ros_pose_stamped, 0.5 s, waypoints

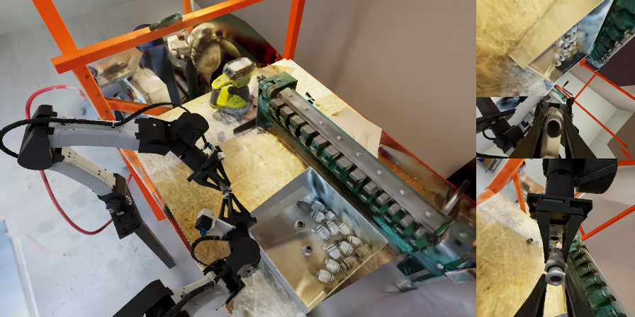R 285 -22 204, 30 95 -1, 58 -17 80, 25. L 295 23 207, 37 -77 -53, 66 -18 73, 25. Camera 137 -301 875, 30 47 -83, 85 -52 1
right_pose: {position: {x: 0.2853, y: -0.0215, z: 0.2041}, orientation: {x: -0.325, y: -0.631, z: -0.694, w: 0.121}}
right_gripper: {position: 0.0253}
left_pose: {position: {x: 0.2952, y: 0.0232, z: 0.2069}, orientation: {x: 0.768, y: 0.417, z: -0.024, w: 0.485}}
left_gripper: {position: 0.0254}

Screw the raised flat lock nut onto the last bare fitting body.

right_pose: {position: {x: 0.2834, y: -0.0204, z: 0.2042}, orientation: {x: -0.328, y: -0.630, z: -0.691, w: 0.131}}
right_gripper: {position: 0.0000}
left_pose: {position: {x: 0.2858, y: 0.0198, z: 0.2059}, orientation: {x: 0.777, y: 0.399, z: -0.044, w: 0.485}}
left_gripper: {position: 0.0000}
